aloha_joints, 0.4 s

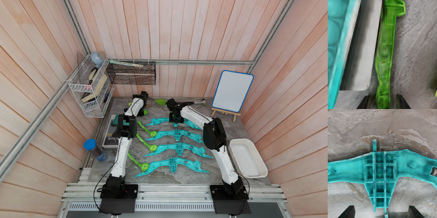R joints 35 137 119 -56 15 38, 459 -32 66, 36 -5 -93, -9 -100 1, 58. L joints -9 155 142 -67 -22 -111, 552 281 19, 21 35 -91, 94 18 29, 29. Camera -128 67 886, 65 -1 -76, 0 -100 1
[-0.159, 2.698, 2.471, -1.177, -0.390, -1.932, 0.31, 0.614, 2.387, 2.083, -0.979, 0.255, 0.666, 0.62]

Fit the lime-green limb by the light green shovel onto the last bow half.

[-0.159, 2.698, 2.467, -1.172, -0.389, -1.932, 0.00, 0.614, 2.387, 2.084, -0.979, 0.256, 0.666, 0.62]
